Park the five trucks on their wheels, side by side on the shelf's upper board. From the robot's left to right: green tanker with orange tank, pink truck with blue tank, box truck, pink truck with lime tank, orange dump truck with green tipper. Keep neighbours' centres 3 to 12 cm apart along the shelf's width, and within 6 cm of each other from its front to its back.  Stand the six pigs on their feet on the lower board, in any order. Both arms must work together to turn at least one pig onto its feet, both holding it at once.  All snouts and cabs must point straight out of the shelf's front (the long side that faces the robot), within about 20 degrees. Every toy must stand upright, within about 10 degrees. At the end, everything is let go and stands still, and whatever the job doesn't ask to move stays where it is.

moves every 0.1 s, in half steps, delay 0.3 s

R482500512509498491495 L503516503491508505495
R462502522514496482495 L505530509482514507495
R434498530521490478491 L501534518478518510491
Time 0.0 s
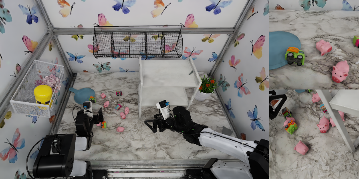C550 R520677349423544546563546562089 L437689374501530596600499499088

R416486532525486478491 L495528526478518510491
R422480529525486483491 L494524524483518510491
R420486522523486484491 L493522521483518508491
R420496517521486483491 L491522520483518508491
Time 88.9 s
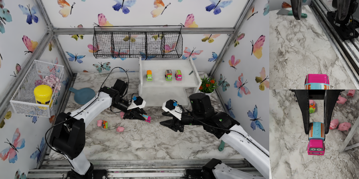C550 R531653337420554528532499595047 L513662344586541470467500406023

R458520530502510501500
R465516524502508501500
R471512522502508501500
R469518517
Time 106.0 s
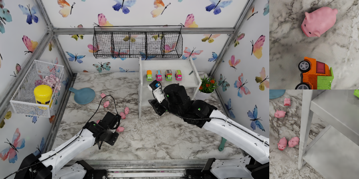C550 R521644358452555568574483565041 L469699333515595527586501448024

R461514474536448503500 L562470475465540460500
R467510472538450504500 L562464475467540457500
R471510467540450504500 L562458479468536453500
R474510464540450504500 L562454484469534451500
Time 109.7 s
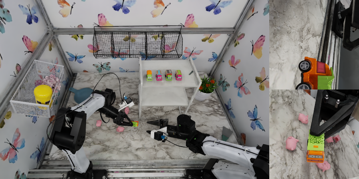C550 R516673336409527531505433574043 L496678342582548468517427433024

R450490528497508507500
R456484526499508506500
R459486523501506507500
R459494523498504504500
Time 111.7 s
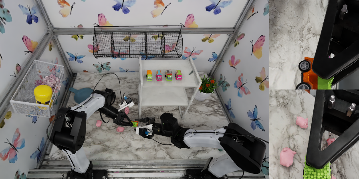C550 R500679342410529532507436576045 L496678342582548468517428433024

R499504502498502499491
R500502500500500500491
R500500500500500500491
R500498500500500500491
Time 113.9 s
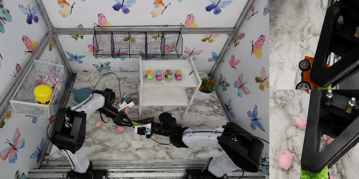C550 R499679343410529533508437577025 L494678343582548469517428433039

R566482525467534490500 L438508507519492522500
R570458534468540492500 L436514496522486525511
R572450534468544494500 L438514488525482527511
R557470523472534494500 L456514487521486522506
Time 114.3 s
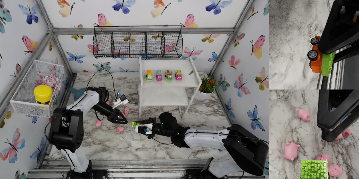C550 R503680343414536536511444582025 L487677346581553474523431431039

R563478517472534494500 L459520493521482522500
R570482514470536493500 L460526496520480524500
R565480511474532495500 L465526495515480520500
R568462509478534499500 L464520502518478519500
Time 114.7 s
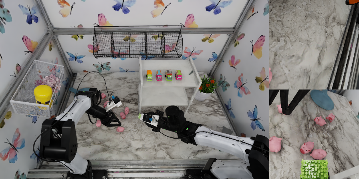C550 R511669348421539547527453584025 L478678344576564487535442426050

R575460503478536499500 L461522504520476520500
R572470499478534499500 L464524502519476517500
R578464497480536500500 L463520503519476517500
R579464494479536502500 L463520510519474515500
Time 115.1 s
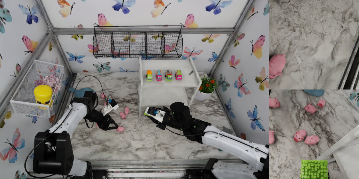C550 R519664350429545554540462583025 L473681342570571499547452426050

R578468491480536500500 L463520510518474514500
R581460490483538503500 L463522510519472515500
R583458491482540505500 L462520512521470516500
R577464495485536504500 L464518512520472513500
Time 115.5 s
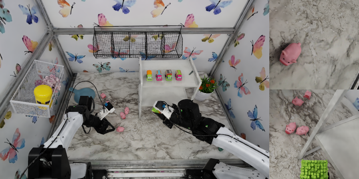C550 R529656350438548562554469579025 L468684341564576512559462429050

R575458505484540506500 L460518517522468514500
R573456513484544506500 L454520519524466515500
R557470510485536504500 L463514519521472512500
R555470520485538504500 L460512522524470511500
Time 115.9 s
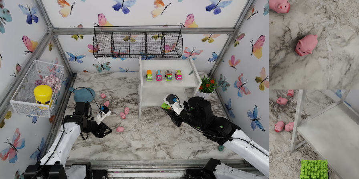C550 R539647349447550569568476569025 L463687340557578526570471435050

R554474526481542504500 L456512524526466511500
R560460538482548505500 L450518519527460512500
R561448540485550509500 L448516518528460510500
R564450537487552510500 L446514522529458509500
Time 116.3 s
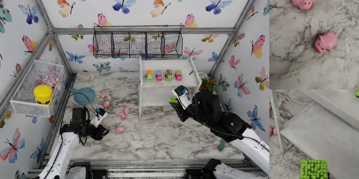C550 R547638353460552575582483555025 L457691340547578542581482444050

R563456535487552510500 L446516522527460508500
R550478520489538504500 L462506522522470505500
R550484516489536504500 L463502523522472505500
R549486513490534502500 L465496524524474504500
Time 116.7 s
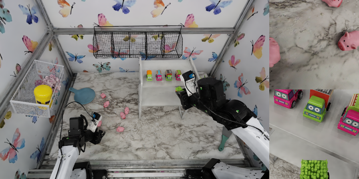C550 R552628359473553580592490538025 L451695340536575555589490457050

R549480517492534503500 L463502519524472504500
R539486511495526502500 L470498517518478504500
R536494507495522502500 L474492519518482504500
R533496504496520500500 L476490520518484504500
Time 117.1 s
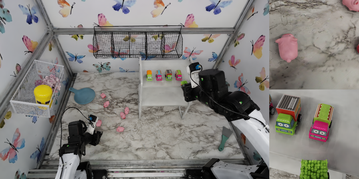C550 R557623363484555582597495522025 L447697341527571565594494467050

R532492508496520500500 L477498516516484503500
R530492507496518500500 L478496514516486503500
R528492506496516500500 L480492515516486503500
R528494506496516498500 L480492515516486503500
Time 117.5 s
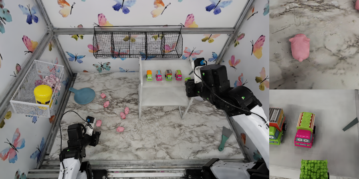C550 R561620365491555583599498513025 L444698341521568570597497474050

R526494505498516499500 L481492513516486503500
R524496504498514499500 L483492514514488502500
R523502502496512498500 L485490515512490503500
R520502500497508497500 L487490514512492503500
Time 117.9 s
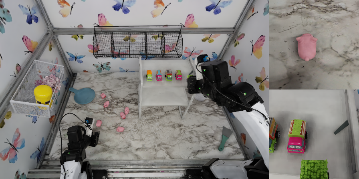C550 R563617366495556583600500507025 L442699341518565574598498479050

R515504500497506497500 L490490513512494503500
R513506499497506497500 L491490511510494502500
R513504499499506497500 L492490512510494502500
R513504499500504496500 L492490512508496501500
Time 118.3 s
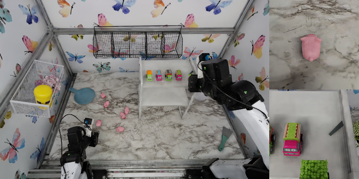C550 R564617367497556583600501503025 L441699341516564575598498481050

R511504500 L496492509506498501500
R509504500 L498496504
R505504498
R503504499
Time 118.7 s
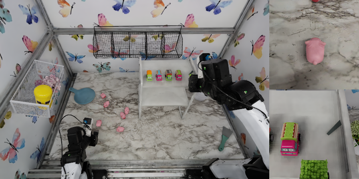C550 R565617367499556583600500501025 L440698343514561578599500483050

R501504498
R501504498
hold
hold
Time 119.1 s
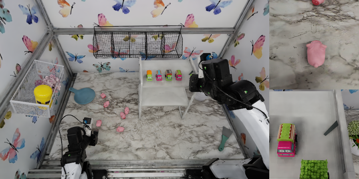C550 R566617367500556583600500501025 L440698343513561578599500483050

hold
hold
hold
hold
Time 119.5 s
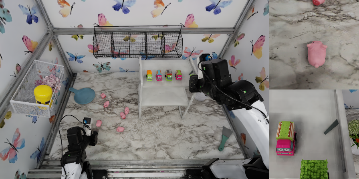C550 R566618367500557582600499501025 L440698343513561578599500484050

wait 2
R492498523503498503500 L498486525513498501500
R484498545506496505500 L492472553526496505500
R483508567506496505500 L496484564527496503500
R481524581503496503500 L499496565524496504500
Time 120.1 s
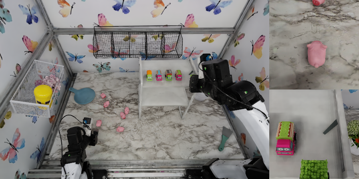C550 R566617367500556583600499501025 L440698343513560579599500484050

R486536577 L504506561521496503500
R487538569500496500500 L504508559519496502500
R487530549 L503506556516494503500
R486520537 L502500554516496503500
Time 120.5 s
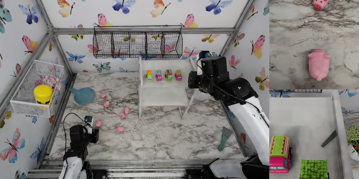C550 R567619375501555583600499499025 L440702349513559580599500483050

R486514527501496503500 L499488546516496503500
R488512523 L497486540516496503500
R487510518 L500490535513496501500
R488512517 L500496529508496501500
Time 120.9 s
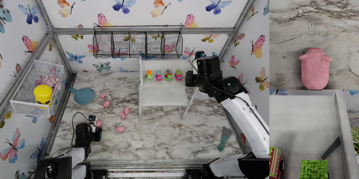C550 R567625380501556583600498499025 L442710353514562577599499483050

R489514515 L499496526506496501500
R490510513 L499494526506498501500
R491504511 L500496524505498502500
R489502510 L501498522504498502500
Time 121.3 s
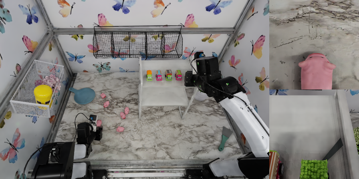C550 R567626382501556583600498500025 L442712355513562578599499484050

R489502510 L502498521
R491502509 L500498515
R492504508 L499498513
R496504505 L499498508
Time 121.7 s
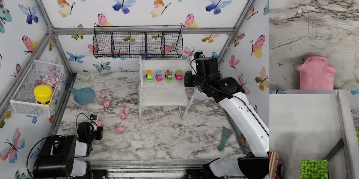C550 R567627382501556583600499500025 L443714357513562578599499484050

L499498508
L499498508
L499498508
L499498508
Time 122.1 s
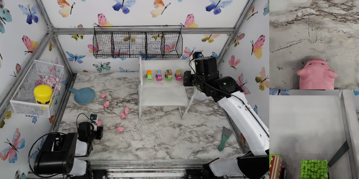C550 R566627383500556583600500501025 L443714357513561578599499484050

L499498506
L498498504
hold
hold
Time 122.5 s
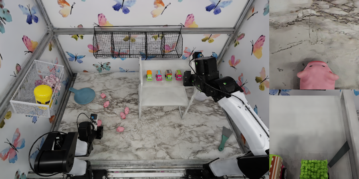C550 R566627383499556583600500501025 L443714358512561578599500484050

R500500500498500499514 L499498502500500500495
R500500500498500499511 L501498503500500500495
R500500500498500499506 L499498502500500500491
L500500500497500501491
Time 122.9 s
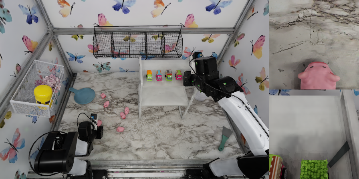C550 R566627383499556583600500501027 L442714358512561578599500485049

R501496498 L501502498497502501491
R502494496 L501500498500502500491
R501494498 L501500498500502500491
L501498498500502500491
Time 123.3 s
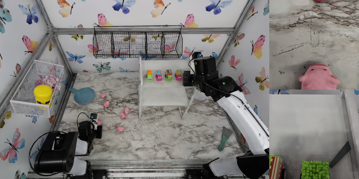C550 R566628383500557582600499501036 L442713358512561578599500485038

L503498499500502500491
L503498499500502500491
L503500499500502500491
L503502499500502500491
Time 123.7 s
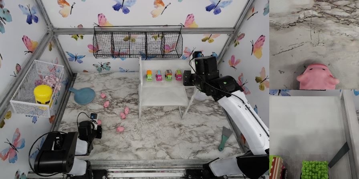C550 R566627383500557582600499501036 L442713358512562578599500485025

L503500499500502500495
L503500499500502500495
R503498493496500498500 L505506485489504500495
R507496485491502496500 L509512471478506499506
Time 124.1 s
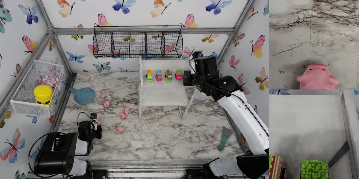C550 R566627383500557582600499501036 L443713358512562578599500485022

R504474482495500498500 L519490482484514502500
R499454482500500500500 L527472492490520502500
R493460471502494501500 L541470501492530503500
R485476460500488500500 L552476501491538505500
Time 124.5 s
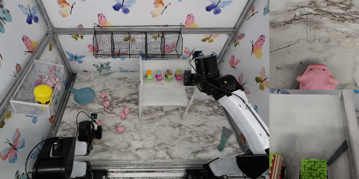C550 R566626382500558581600499501036 L443712357514563576598499482022

R473502448496480498500 L563490497487546505500
R465508436497472501500 L569498493484550506500
R464520429497464501517 L572500490485554504500
R461534430497460501517 L573502489485554504500
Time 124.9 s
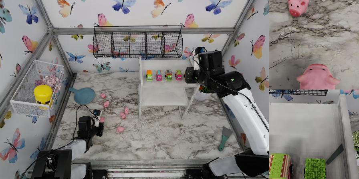C550 R565620380498557582600499504036 L449706359523564573595501469022

R456544441498458499510 L573502484488554501500
R448548449500456500500 L574498482489556500500
R444546460502454501500 L574494481492556499500
R440544467504454502500 L575490479492556499500
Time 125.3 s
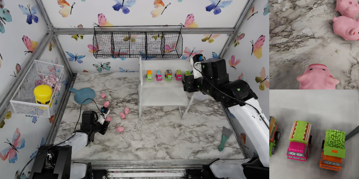C550 R561623370485559579598499519052 L459704360539568562584501446022

R439542471506454505500 L577488475493556497500
R436542472506454505500 L574488472492556494500
R437540470508454506500 L571486468492556492500
R437536470508454506500 L570484465492556492500
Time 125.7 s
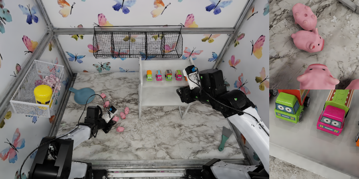C550 R555633363471562573593498538053 L470701359554569548566500425022

R440538467510454507500 L572480462493556490500
R442538463510454507500 L571478459492556488500
R444538460509452509500 L570478457493554486500
R444536458511452509500 L569476454492554483500
